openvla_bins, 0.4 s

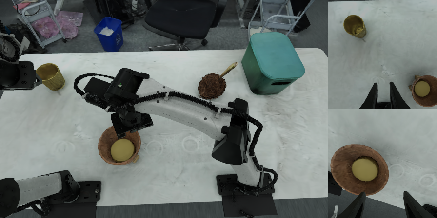R -97 62 603, -7 42 91, 91 -34 22, 61. L -368 -80 528, 0 1 100, 100 -2 0, 19. Camera 728, 1 -47 -89

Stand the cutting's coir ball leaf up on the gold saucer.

161 110 131 134 129 136 149 128 128 128 128 128 128 55
